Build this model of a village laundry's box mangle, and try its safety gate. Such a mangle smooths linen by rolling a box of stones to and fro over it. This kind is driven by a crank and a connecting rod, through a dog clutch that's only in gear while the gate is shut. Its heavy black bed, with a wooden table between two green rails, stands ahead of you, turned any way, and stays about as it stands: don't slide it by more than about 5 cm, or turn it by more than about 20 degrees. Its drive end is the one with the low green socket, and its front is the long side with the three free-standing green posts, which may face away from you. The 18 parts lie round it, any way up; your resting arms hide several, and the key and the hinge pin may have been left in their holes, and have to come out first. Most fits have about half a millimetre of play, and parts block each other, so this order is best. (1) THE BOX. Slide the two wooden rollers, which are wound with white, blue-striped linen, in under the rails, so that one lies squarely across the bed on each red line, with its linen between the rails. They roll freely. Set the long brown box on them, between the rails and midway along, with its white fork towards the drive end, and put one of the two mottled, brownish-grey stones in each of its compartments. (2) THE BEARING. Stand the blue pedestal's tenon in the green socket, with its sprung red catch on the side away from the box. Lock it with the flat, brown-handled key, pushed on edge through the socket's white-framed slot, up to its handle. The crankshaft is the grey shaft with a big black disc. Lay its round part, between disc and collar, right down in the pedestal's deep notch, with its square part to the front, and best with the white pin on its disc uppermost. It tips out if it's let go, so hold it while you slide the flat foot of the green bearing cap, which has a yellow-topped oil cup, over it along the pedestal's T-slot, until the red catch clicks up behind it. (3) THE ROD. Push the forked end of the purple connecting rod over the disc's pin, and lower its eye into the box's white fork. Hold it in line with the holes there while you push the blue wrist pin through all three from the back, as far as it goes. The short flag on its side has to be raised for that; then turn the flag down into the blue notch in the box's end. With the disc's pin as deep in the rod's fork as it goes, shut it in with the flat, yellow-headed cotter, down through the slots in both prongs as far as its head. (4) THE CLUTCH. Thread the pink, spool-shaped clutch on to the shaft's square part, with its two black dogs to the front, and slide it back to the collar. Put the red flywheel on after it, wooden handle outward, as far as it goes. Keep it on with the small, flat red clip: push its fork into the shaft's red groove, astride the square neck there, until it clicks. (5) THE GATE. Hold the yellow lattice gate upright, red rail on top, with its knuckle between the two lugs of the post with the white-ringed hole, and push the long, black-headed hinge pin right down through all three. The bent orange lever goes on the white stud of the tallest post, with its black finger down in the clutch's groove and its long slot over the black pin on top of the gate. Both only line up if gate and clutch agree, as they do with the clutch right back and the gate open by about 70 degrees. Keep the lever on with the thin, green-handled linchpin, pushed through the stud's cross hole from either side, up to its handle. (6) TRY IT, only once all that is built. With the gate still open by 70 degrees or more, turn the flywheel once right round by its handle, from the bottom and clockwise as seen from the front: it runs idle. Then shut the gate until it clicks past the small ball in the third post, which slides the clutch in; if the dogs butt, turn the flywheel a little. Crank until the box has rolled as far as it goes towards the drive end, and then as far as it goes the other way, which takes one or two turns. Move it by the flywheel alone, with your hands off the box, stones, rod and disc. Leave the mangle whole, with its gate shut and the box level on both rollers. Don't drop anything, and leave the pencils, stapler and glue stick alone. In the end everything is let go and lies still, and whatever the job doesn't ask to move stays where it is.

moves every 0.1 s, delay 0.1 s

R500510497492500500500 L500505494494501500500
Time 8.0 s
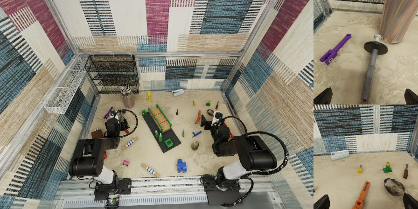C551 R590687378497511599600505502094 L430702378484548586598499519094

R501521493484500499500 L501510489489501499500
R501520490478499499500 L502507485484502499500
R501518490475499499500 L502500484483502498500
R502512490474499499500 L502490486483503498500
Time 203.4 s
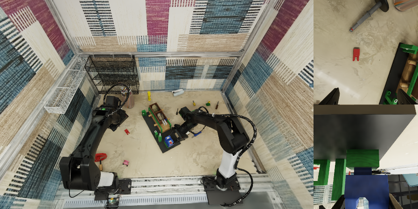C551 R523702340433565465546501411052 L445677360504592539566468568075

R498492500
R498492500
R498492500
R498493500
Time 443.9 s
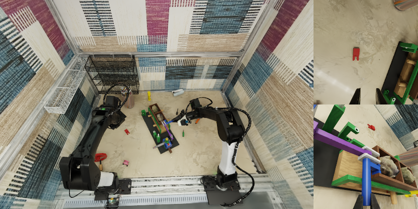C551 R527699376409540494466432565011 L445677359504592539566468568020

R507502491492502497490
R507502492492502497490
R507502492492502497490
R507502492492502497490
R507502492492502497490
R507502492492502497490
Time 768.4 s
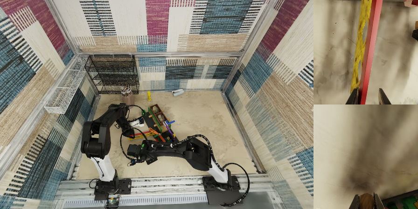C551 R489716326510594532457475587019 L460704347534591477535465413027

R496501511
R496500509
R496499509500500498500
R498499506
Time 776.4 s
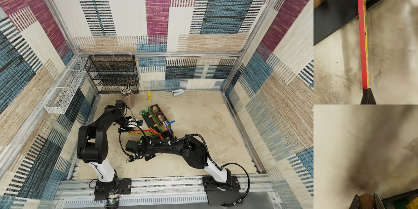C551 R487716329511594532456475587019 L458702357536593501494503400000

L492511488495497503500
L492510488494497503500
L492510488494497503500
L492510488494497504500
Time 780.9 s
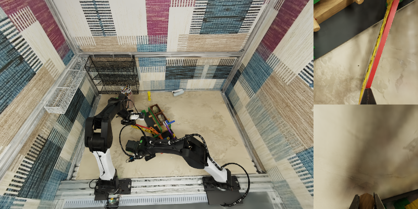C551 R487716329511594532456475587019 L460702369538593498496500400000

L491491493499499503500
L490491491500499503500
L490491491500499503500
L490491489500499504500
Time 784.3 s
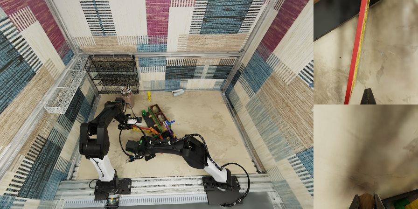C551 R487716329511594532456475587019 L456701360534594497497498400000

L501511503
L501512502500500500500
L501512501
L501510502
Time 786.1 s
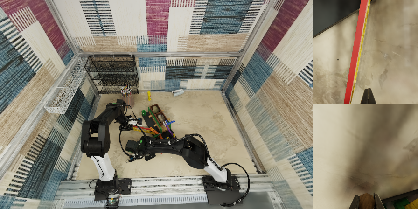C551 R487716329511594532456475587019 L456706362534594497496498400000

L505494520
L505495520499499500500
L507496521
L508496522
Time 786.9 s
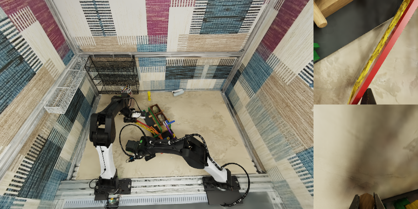C551 R487716329511594532456475587019 L462706378534594498496499400000

L515496517497498501500
L515496516498498501500
L515496514
L514496513
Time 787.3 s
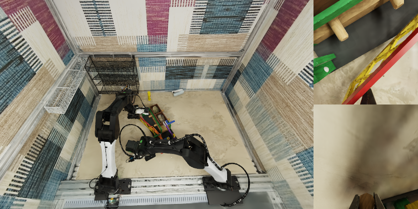C551 R487716329511594532456475587019 L467706384534594498496499400000

L514497512
L512497510
L507498505
L506498503
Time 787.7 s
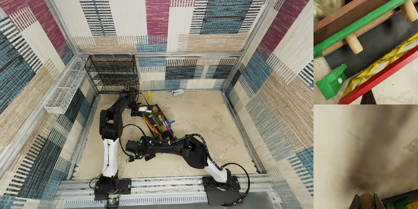C551 R487716329511594532456475587019 L471706388535594498496499400000

L505497503
L507497505
L508497505
L506498503
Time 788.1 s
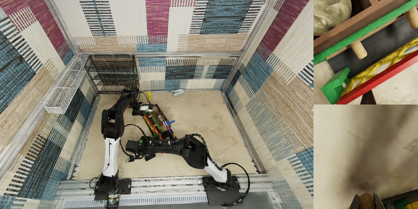C551 R487716329511594532456475587019 L473705389534594496497497400000

L508498506501500500500
L510498508
L512498509503501500500
L511498509503501500500
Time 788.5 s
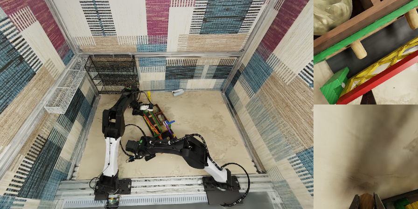C551 R487716329511594532456475587019 L473705389534594495498495400000

L509498507503501500500
L505497506
L502497506
L502497506
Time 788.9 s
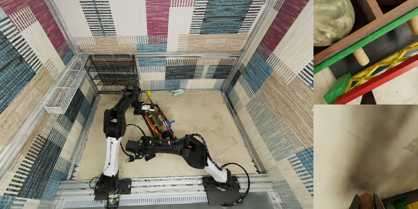C551 R487716329511594532456475587019 L475706390534594495496496400000

L502497506
L502497505
L502497505
L502498504
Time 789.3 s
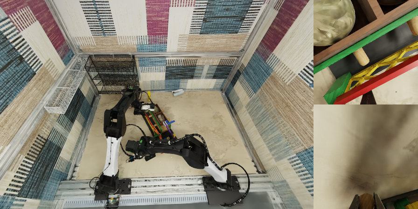C551 R487716329511594532456475587019 L475705390534594495497496400000

L502498504
L502499503
L502499503
L502499502
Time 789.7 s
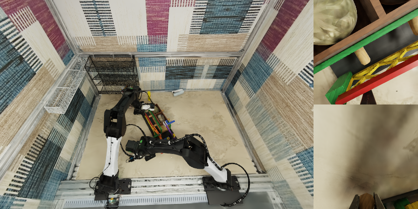C551 R487716329511594532456475587019 L475705390533594496497496400000

L502499502
L502499502
L502499502
L502499502
L502499502
L502499502
L502499502
L502499502
L502499502
L496499501
L491499500503501499500
L489499497502501499500
L486498494
L484488491
L481478487498500499500
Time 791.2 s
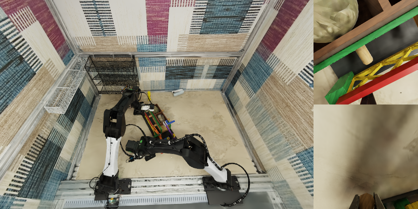C551 R487716329511594532456475587019 L474707391534594498496500400000

L483472486498498496500
L483468485499496493500
L485469481499493489500
L487474477498492486500
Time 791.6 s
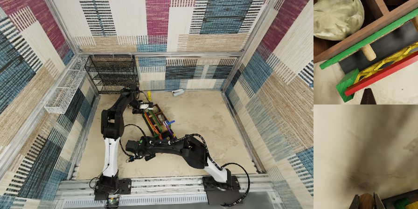C551 R487716329511594532456475587019 L473701392540592504498505400000

L489480474496491485500
L490483474495490484500
L490483474495489484500
L490482474495489484500
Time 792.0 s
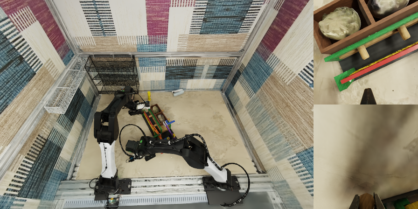C551 R487716329511594532456475587019 L472697387553584508506506400000

L491480475496489484500
L492480476496489483500
L491485477495491487500
L490489479494492490500
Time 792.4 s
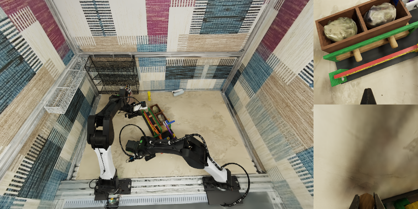C551 R487716329511594532456475587019 L472693382564575513515505401000

L490493481494494493500
L489496479493494495500
L488497478493494496500
L489497479493495497500
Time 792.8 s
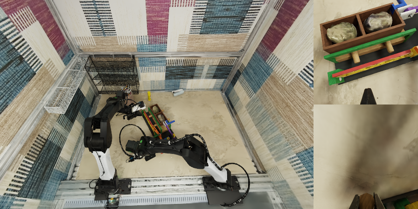C551 R487716329511594532456475587019 L472692380568572515519503402000

L489496482493496498500
L490497484493497498500
L490498485493497499500
L490499485493497499500
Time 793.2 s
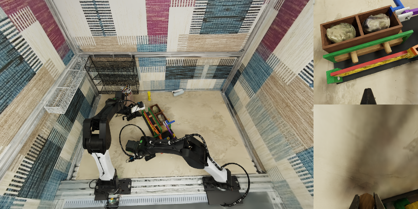C551 R487716329511594532456475587019 L471691380569571516520503402000

L490499485493497500500
L491500485493497500500
L495500487494498500500
L499502490495499500500
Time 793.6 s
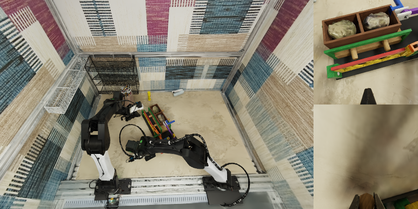C551 R487716329511594532456475587019 L469690377569571516522501403000

L500502494497500500500
L500502497
hold
hold
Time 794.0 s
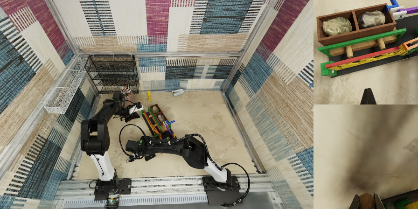C551 R487716329511594532456475587019 L469691376569571514523498403000

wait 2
R501500502
R501499504500499498500
R499496508
R497493512
R496490514
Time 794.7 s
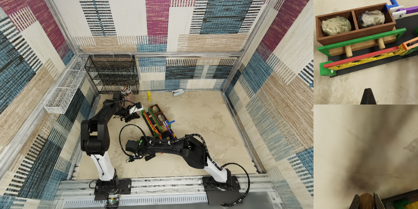C551 R487715330511594532456476586019 L469691376569571514523497403000

R496487514500500498500
R497485512
R499485510500500497500
R500484506
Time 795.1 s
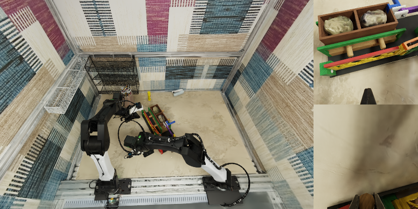C551 R484711335511594533456475586019 L469691376569571514523497403000

R501484504
R501485500
R501485498
R502486496
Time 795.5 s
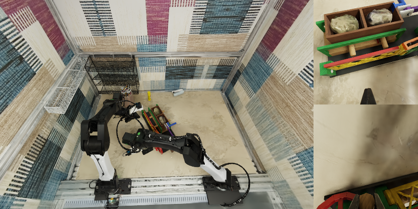C551 R484705336511594533456475586019 L469691376569571514523497403000

R502486494499500499500
R503487493
R504485492
R505482489499501501500
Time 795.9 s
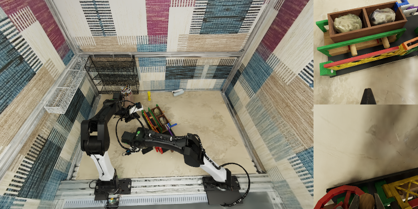C551 R484702335512594533455475586019 L469691376569571514523497403000

R506480487
R506481486
R507481485500501502500
R506485488
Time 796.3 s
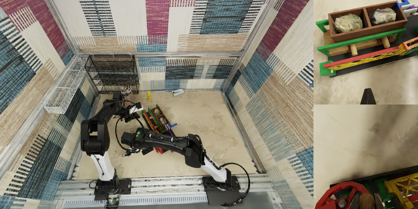C551 R485700333512593534455475586019 L469691376569571514523497403000

R504488491
R503492494
R502493495
R502493495
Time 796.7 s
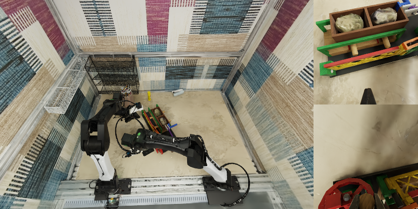C551 R485698332512593534455475585019 L469691376569571514523497403000

R502493495
R502493495
R502494496
R501496497
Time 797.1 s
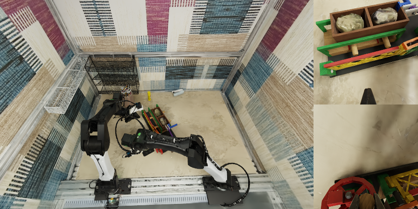C551 R486697331512593533456475586019 L469691376569571514523497403000

R499498499
R498499501
R498499501
R498499501
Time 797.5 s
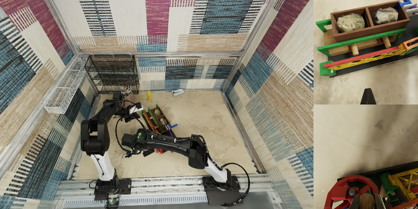C551 R486697330512594533457475587019 L469691376569571514523497403000

R498500501
R498500501
R498499501
R498499501
R498499501
R498500501
R499498499
R501496496
R503495492
R505495488
R506497485500500502500
R505499485
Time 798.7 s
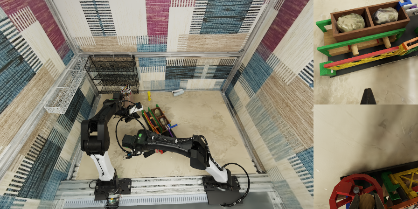C551 R488696327512594532455476586019 L469691376569571514523497403000

R504501487
R503503488501502502500
R503506488501502502500
R503508488501502502500
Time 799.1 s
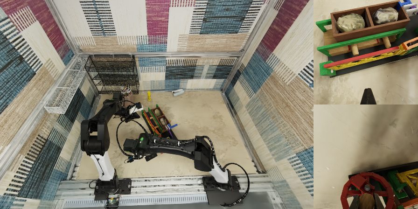C551 R490696323512594532455476586019 L469691376569571514523497403000

R503510489501501503500
R502511490501502503500
R501512492501502503500
R500514493501502503500
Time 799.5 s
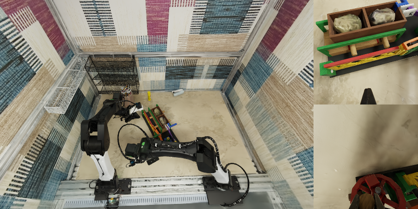C551 R492699319511594532455476586019 L469691376569571514523497403000

R499516494
R499517496
R498517499
R498518502501502502500
